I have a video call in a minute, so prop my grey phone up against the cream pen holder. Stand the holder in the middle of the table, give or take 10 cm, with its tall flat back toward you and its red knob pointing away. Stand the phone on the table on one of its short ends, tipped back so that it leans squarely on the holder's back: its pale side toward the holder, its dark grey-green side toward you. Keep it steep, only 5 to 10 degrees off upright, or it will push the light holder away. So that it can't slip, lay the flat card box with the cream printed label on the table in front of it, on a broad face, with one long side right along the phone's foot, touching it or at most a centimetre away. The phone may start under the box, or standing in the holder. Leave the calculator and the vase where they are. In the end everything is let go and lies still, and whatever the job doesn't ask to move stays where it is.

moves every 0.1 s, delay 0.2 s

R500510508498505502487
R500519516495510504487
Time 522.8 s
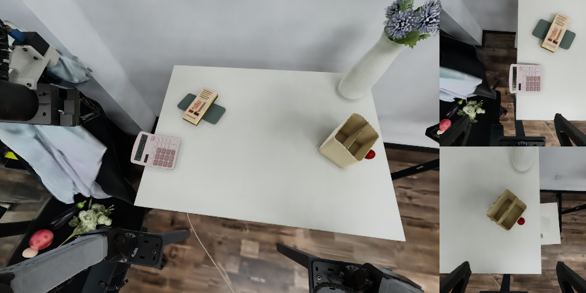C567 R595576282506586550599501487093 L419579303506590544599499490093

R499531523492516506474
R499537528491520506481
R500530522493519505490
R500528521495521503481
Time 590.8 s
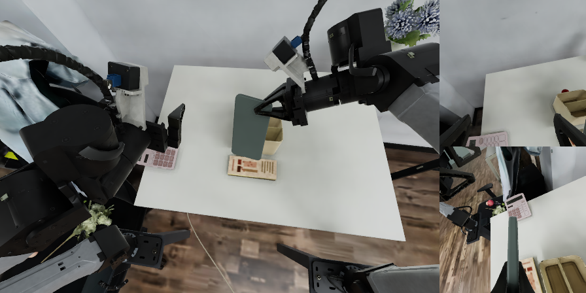C567 R514588304412547507527538588009 L465576306522535591595512472092

R515509492520491499492 L468528501478498515500
R512506496519492500492 L471530496478500513500
R510506496517493500492 L471529496478499511500
R509504497515494501492 L474527495480499510500
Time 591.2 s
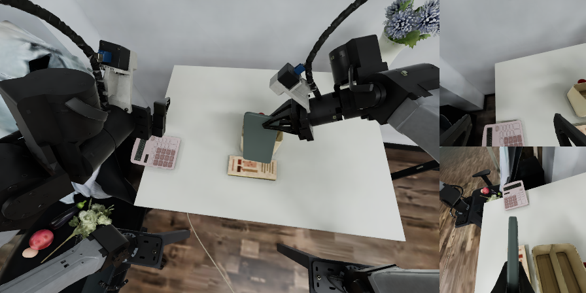C567 R519599301415552506521524595009 L454577311513550586595517475092

R506495498513495502492 L482525492483500508500
R505493500511496503492 L485524491484500507500
R504492501509497503492 L485522491486500507500
R504494501507498504492 L485520492486499506500
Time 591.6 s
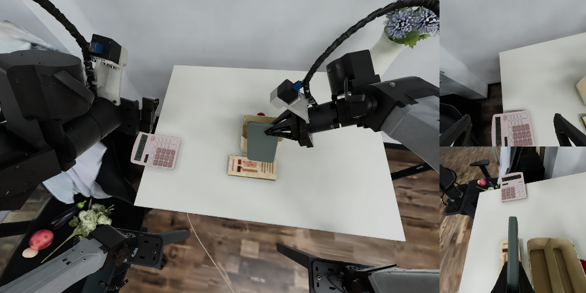C567 R521605301416554506518517597009 L449579312510558581595518475092

R503496501505499504492 L485520492487499506500
R503496502504499504492 L486519492487499506500
R503496502504499503492 L486519492487499506500
R503497503503499503492 L486519492488499505500
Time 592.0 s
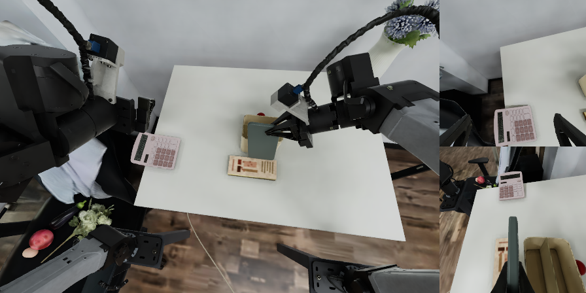C567 R522607301416554507517512598009 L447580312509561578595518476092

R503498502502499503492 L488518491489500505500
R503497500501499503492 L491518491489500505500
R502496499501499504492 L493517490490500505500
R502494499501499504492 L493516491491500505500
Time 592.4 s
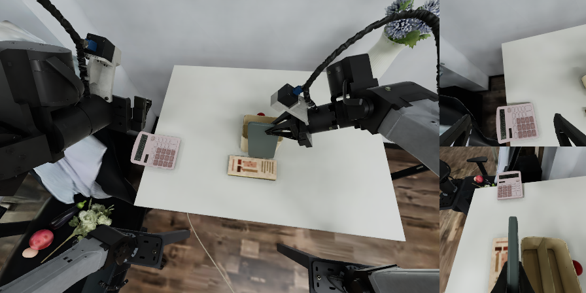C567 R522607302416554508516510598009 L444581312508564577595517476092

R502493499501499504492 L493515491491500505500
R502492499501499504492 L493515491491500505500
R502492499501499504492 L493515491491500505500
R501492499501499504492 L493515491491500505500
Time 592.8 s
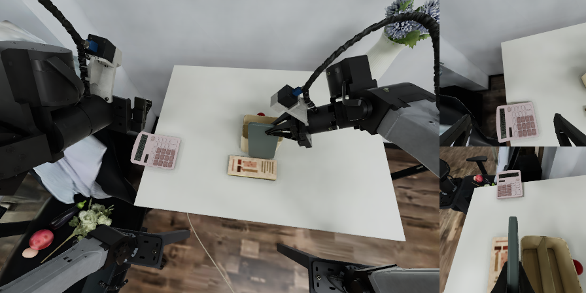C567 R522608302416554509516510598009 L444582312508564576595518475092

R501492498501499504492 L493515492491500504500
R500492498501499504492 L493515492491500504500
R500492498500499504492 L493515492491499504500
R500492497500499504492 L493515492492499505500
R500492497500499504492 L493514492492499505500
R500492497500498504492 L493515492492499505500
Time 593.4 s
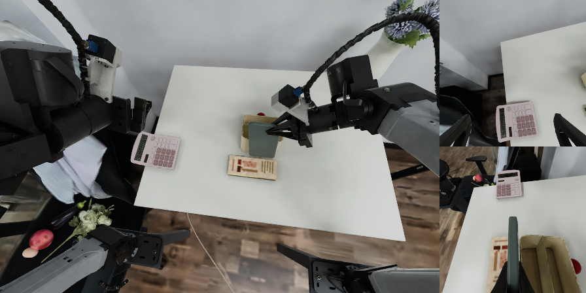C567 R523608303416554509517509598009 L444582312508565576595517475092

R500492497500498504492 L493514492492499505500
R499492497500499504492 L493515492492499505500
R499492497500499504492 L493515492492499505500
R499492497499499504492 L493514492492499505500
R499492497500499504492 L493515492491499505500
R499492497500499504492 L493514492492499505500
R499492497499499504492 L493514492492499505500
R499492497499499504492 L493514492492499505500
R499492497499499504492 L493514492492499505500
R499492497499499504492 L493515492492499505500
R499492497499499504492 L493514492492499505500
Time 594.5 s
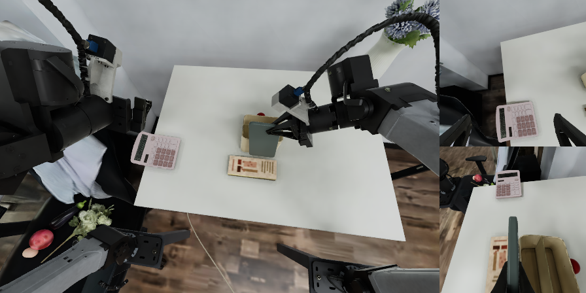C567 R523608303416554509516509598009 L444582312508565576595517475092

R499492497499499504492 L494511493494499504500
R499493497500499503492 L494508494495499503500
R499494497 L495507495496499503500
R499495498 L495507495496499503500
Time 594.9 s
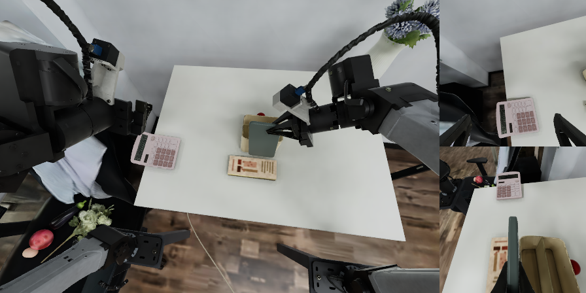C567 R523607303415552509516509598009 L444584311507567573595518474092

R500496499 L495506495496499503500
R500496499 L495506495496499503500
R500499500 L495507495496500503500
R501501502500500502492 L495507495496500503500
R502504503 L495507495496499503500
R502508503 L495507495496499502500
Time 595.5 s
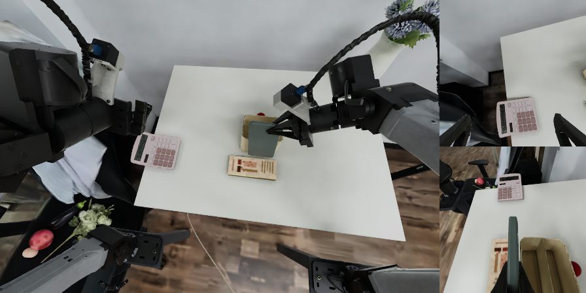C567 R523607302415551508515510598009 L444583311507568573595518474092

R501514502 L495507495496499502500
R499516501 L495507495496499502500
R499515501 L495507495496499502500
R499512501 L495507495496499502500
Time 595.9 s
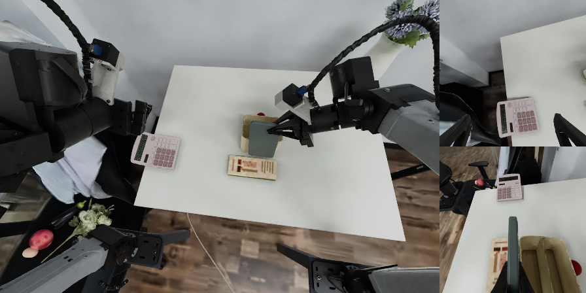C567 R523609303414550508516511598009 L444583311507568573595518474092

R499511501 L496506496496499502500
R499510500 L497505497497499502500
R499511500 L498503499
R499511500 L498501500
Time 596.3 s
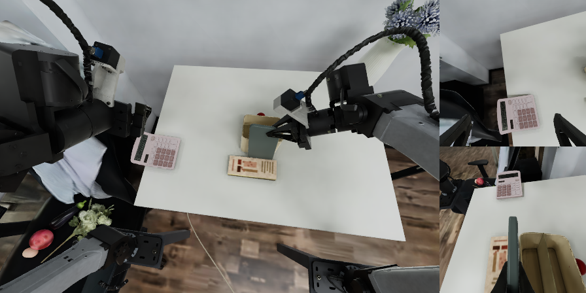C567 R523612303414550508516511598009 L443585310506570572595519474092

R499509500
R499507500
R499504500
R499504500
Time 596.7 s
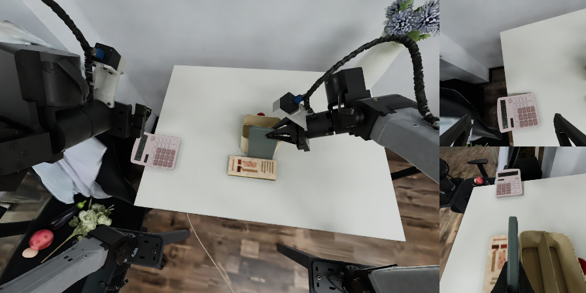C567 R523614303414550508516511598009 L443585310505570571595519474092

R499504500
R499504500
R499504499
R499504499
R499503499
R499502500
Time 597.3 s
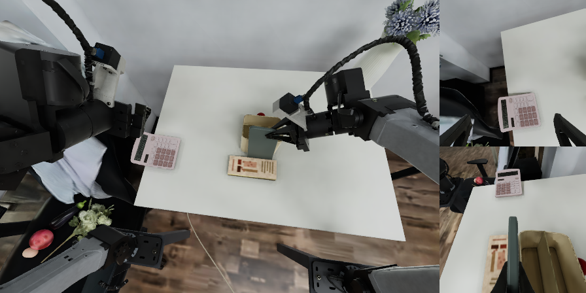C567 R523615303414550509516511598009 L443585310505570571595520474092

R499502500
R499502500
R499502500
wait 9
R500500499500500501524
R500500499500500501524
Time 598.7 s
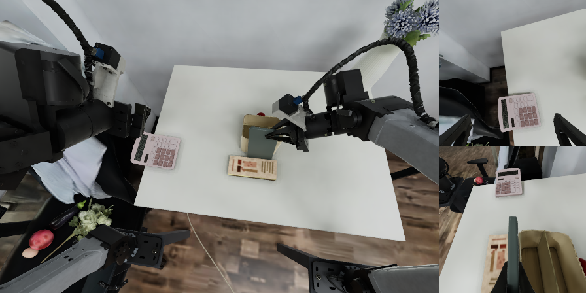C567 R523615303414550508516510598009 L443585310505570571595520474092

R500500499500500500518
R501502500
R502504500
R503504500499501497500
